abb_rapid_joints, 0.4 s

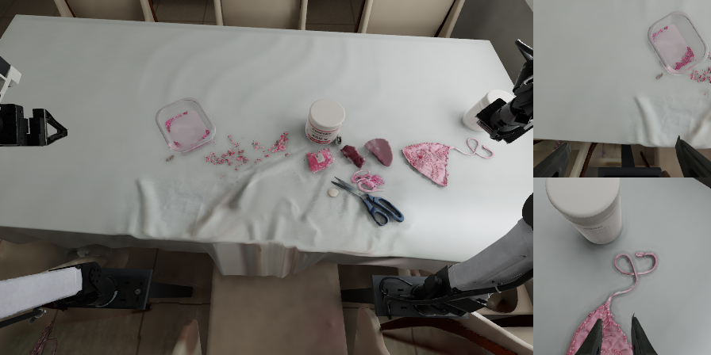R joints -21 112 94 -46 15 30, 430 -611 132, 32 -39 -86, -80 -59 -3, 24. L joints 14 77 98 -85 8 10, 274 445 299, 46 -1 -89, 2 -100 3, 92. Camera -3 -6 712, 42 1 -91, 3 -100 0
T_ROB_R: MoveAbsJ [-21.1,111.8,94.2,-45.7,14.8,29.6], vmax, fine, tool0;
T_ROB_R: g_MoveTo 24.4;
T_ROB_L: MoveAbsJ [13.5,77.5,98.3,-84.7,7.5,10.3], vmax, fine, tool0;
T_ROB_L: g_MoveTo 91.8;

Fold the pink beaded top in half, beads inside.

T_ROB_R: MoveAbsJ [-15.2,111.3,93.0,-55.5,23.2,58.9], vmax, fine, tool0;
T_ROB_R: g_MoveTo 23.8;
